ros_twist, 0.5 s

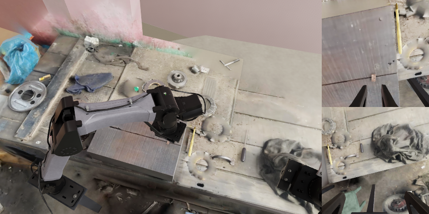R 273 -355 322, 48 1 -88, -1 -100 -2, 92. L 311 9 136, 10 -4 -99, 1 -100 4, 23. Camera 8 -110 861, 47 24 -85, 45 -89 0

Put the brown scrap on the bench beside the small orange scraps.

right_twist: {linear: {x: 0.000, y: 0.000, z: 0.000}, angular: {x: 0.00, y: 0.00, z: 0.00}}
right_gripper: {position: 0.092}
left_twist: {linear: {x: -0.003, y: 0.002, z: -0.004}, angular: {x: 0.02, y: 0.01, z: 0.00}}
left_gripper: {position: 0.024}
